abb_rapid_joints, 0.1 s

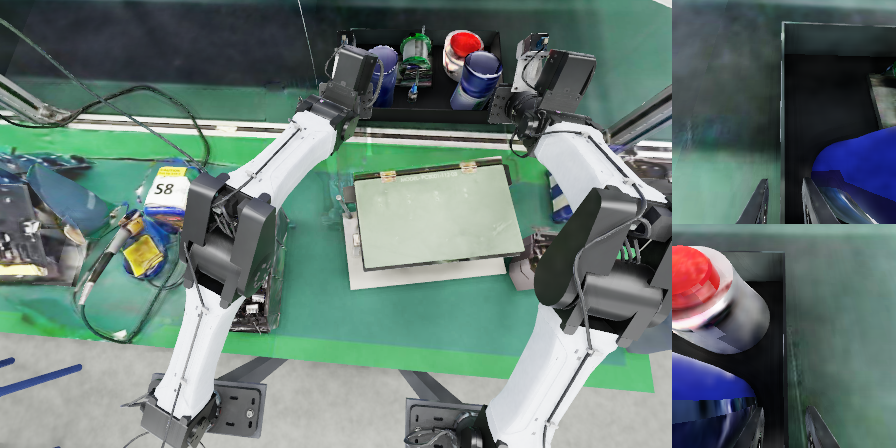R joints -9 143 107 -6 -7 -7, 642 -308 34, 76 1 -66, 2 -100 1, 31. L joints -22 152 125 -17 -17 -17, 639 18 32, 76 0 -66, 2 -100 2, 25. Camera 186 -17 626, 25 6 -97, 8 -100 -4
T_ROB_R: MoveAbsJ [-8.9,142.6,107.3,-6.1,-7.1,-7.5], vmax, fine, tool0;
T_ROB_R: g_MoveTo 31.3;
T_ROB_L: MoveAbsJ [-22.3,152.0,125.1,-16.5,-16.9,-17.5], vmax, fine, tool0;
T_ROB_L: g_MoveTo 25.4;

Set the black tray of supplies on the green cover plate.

T_ROB_R: MoveAbsJ [-8.7,143.5,107.4,-5.6,-6.7,-6.4], vmax, fine, tool0;
T_ROB_R: g_MoveTo 30.9;
T_ROB_L: MoveAbsJ [-22.2,152.2,124.7,-16.1,-16.9,-17.5], vmax, fine, tool0;
T_ROB_L: g_MoveTo 24.9;
